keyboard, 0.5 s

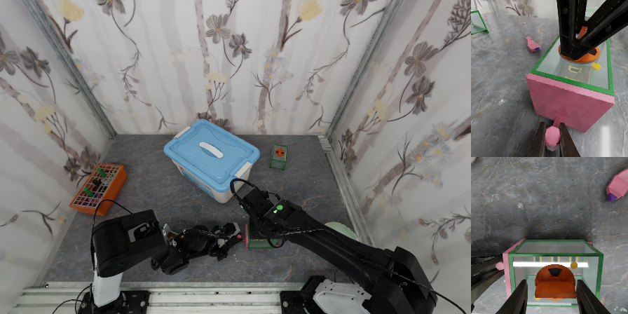R 94 707 258, -3 97 26, 100 2 2, 49. L 16 773 255, 87 36 34, 36 1 -93, 15. Camera 803, 0 77 63, 100 -1 0

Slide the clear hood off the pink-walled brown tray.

R> a1 r1 x10 L> x15
